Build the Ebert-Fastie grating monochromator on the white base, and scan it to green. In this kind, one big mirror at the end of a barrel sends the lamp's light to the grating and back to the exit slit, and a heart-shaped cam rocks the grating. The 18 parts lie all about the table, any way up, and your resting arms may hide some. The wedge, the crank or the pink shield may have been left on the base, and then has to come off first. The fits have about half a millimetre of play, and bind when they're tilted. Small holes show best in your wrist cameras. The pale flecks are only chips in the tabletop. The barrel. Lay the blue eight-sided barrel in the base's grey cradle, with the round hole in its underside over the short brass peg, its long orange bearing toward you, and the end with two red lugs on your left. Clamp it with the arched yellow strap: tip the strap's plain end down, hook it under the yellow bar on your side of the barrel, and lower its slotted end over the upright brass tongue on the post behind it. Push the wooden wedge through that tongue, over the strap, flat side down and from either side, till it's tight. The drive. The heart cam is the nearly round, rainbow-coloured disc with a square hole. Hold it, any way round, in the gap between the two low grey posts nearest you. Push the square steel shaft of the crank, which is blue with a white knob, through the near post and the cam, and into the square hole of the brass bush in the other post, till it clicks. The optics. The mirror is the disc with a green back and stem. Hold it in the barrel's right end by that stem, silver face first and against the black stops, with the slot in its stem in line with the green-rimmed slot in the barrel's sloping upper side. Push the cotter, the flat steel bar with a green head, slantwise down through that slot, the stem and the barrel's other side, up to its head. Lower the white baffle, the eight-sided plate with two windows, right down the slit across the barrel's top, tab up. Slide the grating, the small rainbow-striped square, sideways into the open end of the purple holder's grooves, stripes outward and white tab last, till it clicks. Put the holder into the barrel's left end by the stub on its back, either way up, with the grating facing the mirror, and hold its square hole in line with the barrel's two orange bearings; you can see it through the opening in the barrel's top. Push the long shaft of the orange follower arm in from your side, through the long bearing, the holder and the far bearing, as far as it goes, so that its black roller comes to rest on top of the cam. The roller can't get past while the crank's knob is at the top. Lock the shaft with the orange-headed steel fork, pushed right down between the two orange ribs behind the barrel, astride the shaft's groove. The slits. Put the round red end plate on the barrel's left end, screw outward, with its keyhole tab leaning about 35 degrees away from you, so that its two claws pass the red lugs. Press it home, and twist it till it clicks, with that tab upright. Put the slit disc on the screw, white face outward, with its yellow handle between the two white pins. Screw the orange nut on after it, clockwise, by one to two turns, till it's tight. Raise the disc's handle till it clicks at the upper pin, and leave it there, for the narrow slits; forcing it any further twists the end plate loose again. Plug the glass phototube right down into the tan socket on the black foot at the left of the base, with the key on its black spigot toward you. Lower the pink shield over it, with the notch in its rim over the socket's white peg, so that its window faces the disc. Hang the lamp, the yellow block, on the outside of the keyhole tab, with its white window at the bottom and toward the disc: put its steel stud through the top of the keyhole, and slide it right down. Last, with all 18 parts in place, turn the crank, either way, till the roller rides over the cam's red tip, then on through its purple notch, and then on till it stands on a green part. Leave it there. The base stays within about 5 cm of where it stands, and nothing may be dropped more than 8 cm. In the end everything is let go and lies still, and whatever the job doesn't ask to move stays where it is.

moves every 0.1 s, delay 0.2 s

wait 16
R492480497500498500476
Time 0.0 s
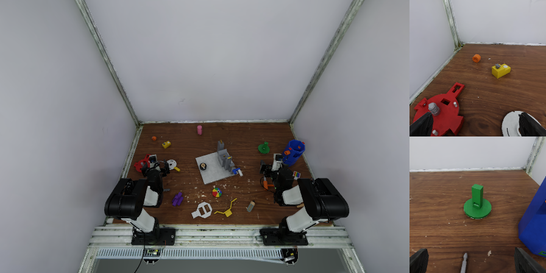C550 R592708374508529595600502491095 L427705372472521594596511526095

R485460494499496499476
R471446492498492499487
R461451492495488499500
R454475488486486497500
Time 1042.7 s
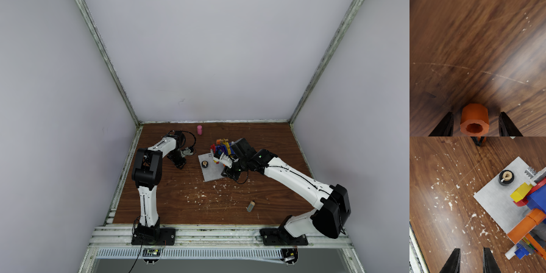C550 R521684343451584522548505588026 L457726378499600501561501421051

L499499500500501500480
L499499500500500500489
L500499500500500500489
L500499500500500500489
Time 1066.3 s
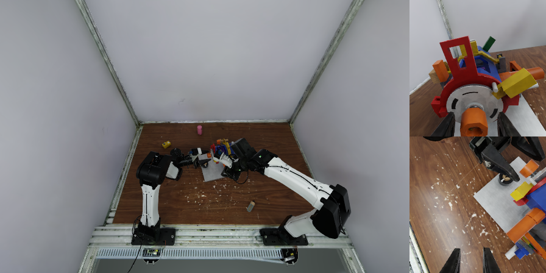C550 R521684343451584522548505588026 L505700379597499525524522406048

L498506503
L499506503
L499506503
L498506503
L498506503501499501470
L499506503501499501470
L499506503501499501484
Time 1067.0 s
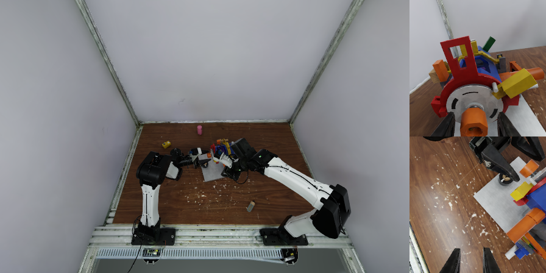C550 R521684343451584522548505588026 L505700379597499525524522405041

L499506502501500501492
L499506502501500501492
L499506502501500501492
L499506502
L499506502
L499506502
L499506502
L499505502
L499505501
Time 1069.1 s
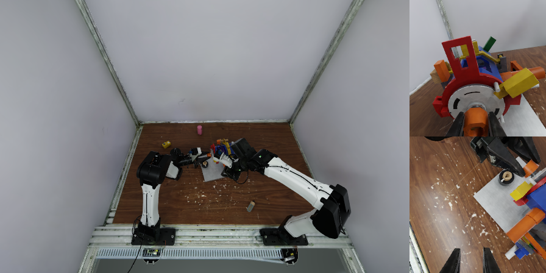C550 R521684343451584522548505588026 L504700379597499524524523406027

L501504500457500490490
L501504500445501488490
L502505499453501490490
L502505499465501493490
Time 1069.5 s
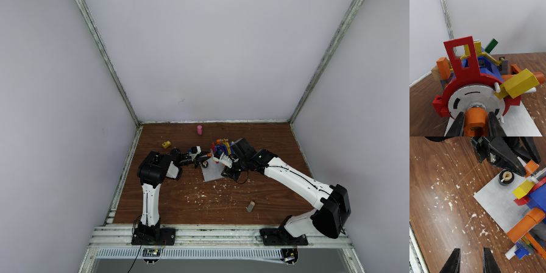C550 R521684343451584522548505588026 L504700379597498524524508403027

L502505498475500496490
L502505498480500497490
L502505498483501498490
L502505497484501498490
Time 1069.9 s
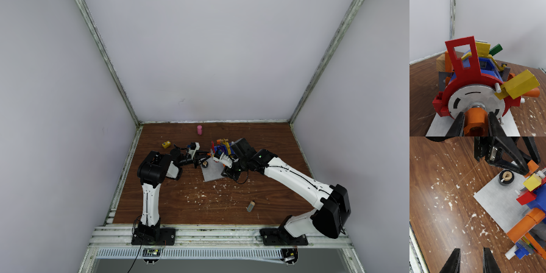C550 R521684343451584522548505588026 L504700380597498525524486404027

L502505497486501499490
L503505497487500499490
L503505497488500499490
L503505497488500499490
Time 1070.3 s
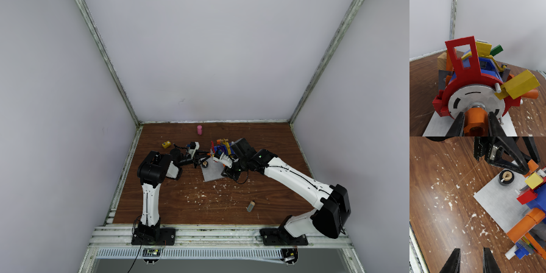C550 R521684343451584522548505588026 L504700380597498525524482405027

L503505497488500499490
L503505497488500499490
L503505497488500499490
L502505498489500499490
L501505499490500500490
L501504498492500500490
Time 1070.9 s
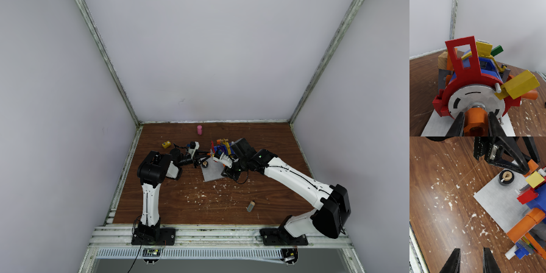C550 R521684343451584522548505588026 L504700380597498525524479405027

L501504498494500500490
L501504498495500500490
L501504498495500500490
L501504498495500501490
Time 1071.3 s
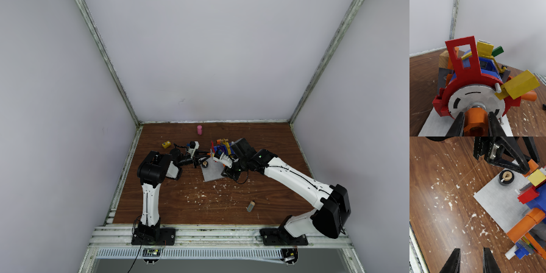C550 R521684343451584522548505588026 L504700380597498525524476406027

L501504498495500501490
L501504498495500501490
L501503498496500501490
L501504498496500501490
L502503499511500504490
L503504499527499508490
L503503499541499512490
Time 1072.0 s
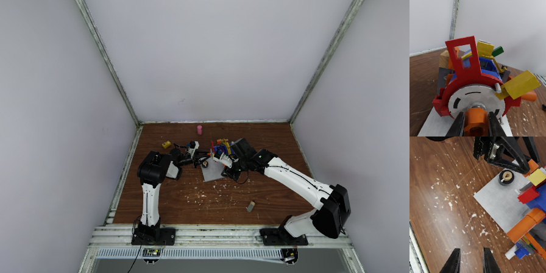C550 R521684343451584522548505588026 L504700380597498525524476406027

L503504499549499514490
L503504499558499516490
L503505499565498518490
L503504500570498518490
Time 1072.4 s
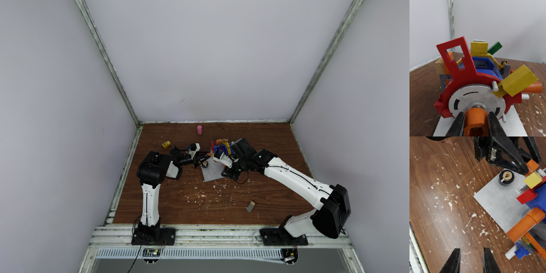C550 R521684343451584522548505588026 L504700380597499525525500403027

L503503500572498518490
L503502501572498518490
L503501501571498517490
L503500501569498517490
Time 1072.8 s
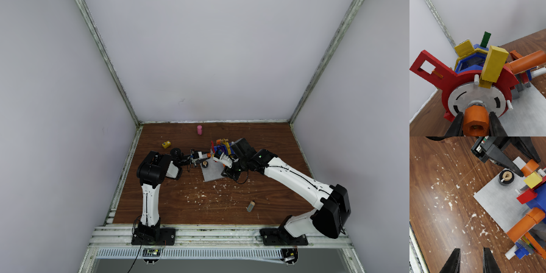C550 R521684343451584522548505588026 L504700380597499524521552417028

L504499501569499517490
L504499501573499517490
L504498501575499518490
L504498500575499518490
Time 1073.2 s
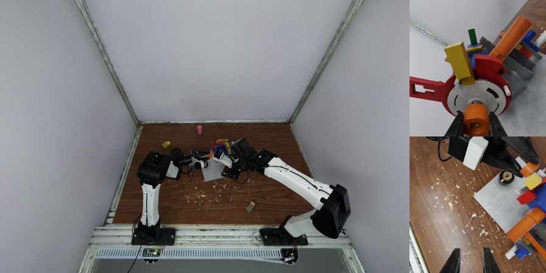C550 R521684343451584522548505588026 L504701381597500524512587452028

L505498499572500517490
L505498499553501512492
L505498498539501509492
L505498498530501507491
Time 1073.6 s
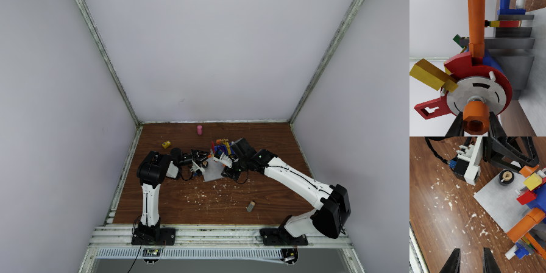C550 R521684343451584522548505588026 L504700382597500525499600506027

L505499498525501505490
L505499497521501504490
L505499497520501504490
L505499497519501504490
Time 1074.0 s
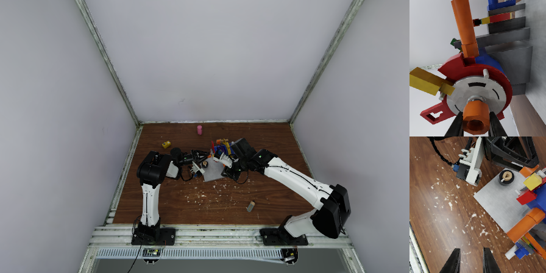C550 R521684343451584522548505588026 L504700382597500525496598519028

L505499497519501504490
L505499497519501504490
L505499498518501504490
L505499497518501504490
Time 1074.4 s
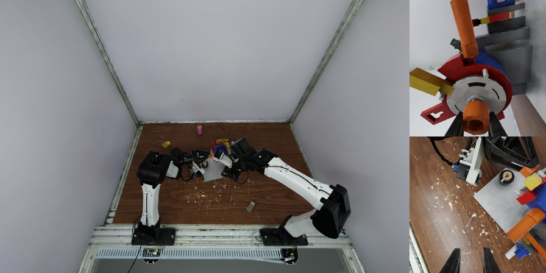C550 R521684343451584522548505588026 L504700382597500525495598520028

L505499497518501504490
L505499497518501504490
R500488508501506499500 L505499497518501504490
R501476516501513498500 L505499497518501504490
R499471526502519497500 L505499497518501504490
R498475530502524496500 L505499497518501504490
R499487529501526495500 L505499497518501504490
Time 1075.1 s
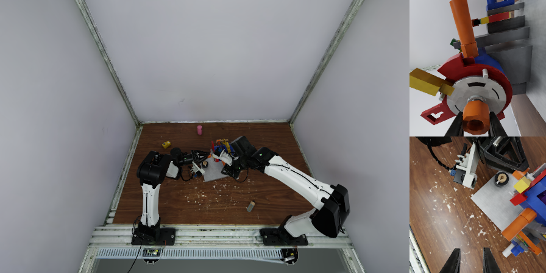C550 R520679346452584526553503585026 L504700382597500525495598520028

R498493528500526495500 L505499497517501504490
R497493528502527496500 L505499497517501503490
R496491530504527498500 L505499497517501503490
R495491530505528499500 L505499497517501503490
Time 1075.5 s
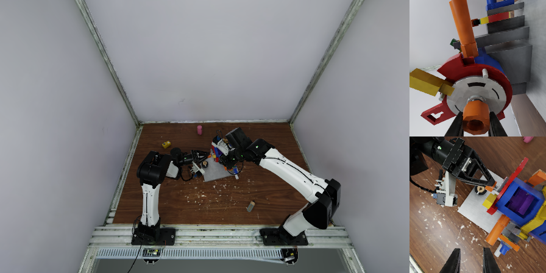C550 R518672355461584538570500571026 L504700382597500525495598521028

R495492531506528500500 L505499497517501503490
R494494532507528501500 L505499498517501503490
R493495532507527502500 L505499498517501503490
R493500533508525502500 L505499497517501503490
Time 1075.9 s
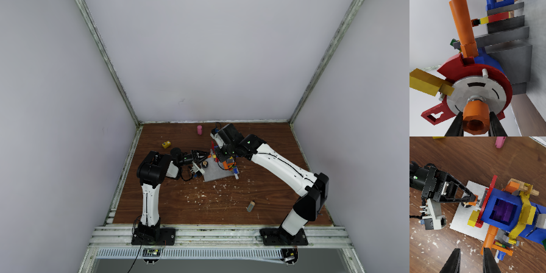C550 R515670364472582550586497552026 L504700382597500525495598521028

R493503533508521503500 L505499497517501503490
R494505529507518503500 L505499497517501503490
R494502523507514503500 L505499497517501503490
R494500520506509502500 L505499497517501503490
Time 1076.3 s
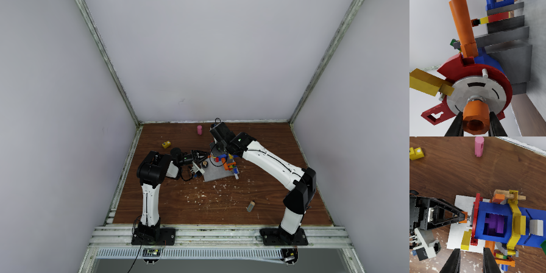C550 R513671372483579558594496533026 L504700382597500525495598521028

R495500517505506502500 L505499497517501503490
R495502515504504501500 L505499498517501503490
R496504515504503501500 L505499497517501503490
R497505515504503500500 L505499497517501503490
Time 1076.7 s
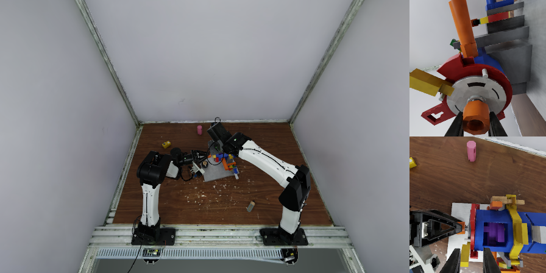C550 R511673377486578561597497526026 L504700382597500525495598521028

R497505514503503500500 L505499497517501503490
R497508513503503499500 L505499497517501503490
R499508512502502499500 L505499498517501503490
R500504511503502499500 L505499498517501503490
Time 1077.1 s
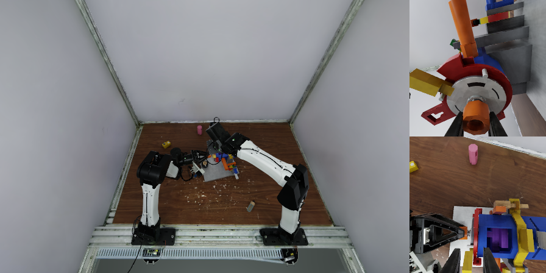C550 R510674378485577562597498526026 L504700382597500525495598521028

R501503509502502499500 L505499497516501503490
R501503508502502499500 L505499497516501503490
R501504507502502499500 L505499497516501503490
R501504507502502499500 L505499497516501503490
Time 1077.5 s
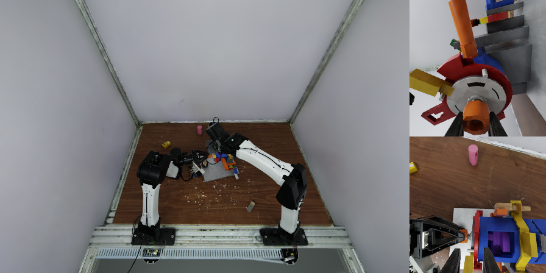C550 R509675379485577563597498525026 L504700382597500525495598522028

R502504507502502499500 L505499497516501503490
R502504506501502498500 L505499498516501503490
R502505506501502498500 L505499497516501503490
R502505506501502498500 L505499497516501503490
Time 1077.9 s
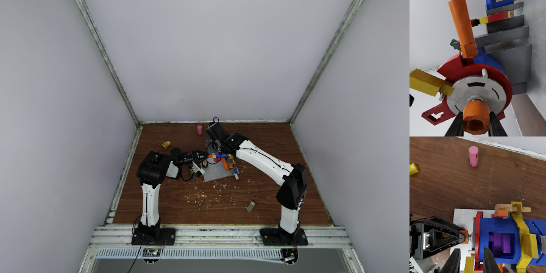C550 R509675380485576563597498525026 L504700382597500525495597522028

R503505506501502498500 L505499497516501503490
R502505506501502498500 L505499497516501503490
R502505506501502498500 L505499497516501503490
R502505506501502498500 L505499497516501503490
R502505506501502498500 L505499497516501503490
R502505506501502498500 L505499497516501503490
R502504505 L505499497516501503490
R502501504 L505499497516501503490
R501498503 L505499497516501503490
R501498502 L505499497516501503490
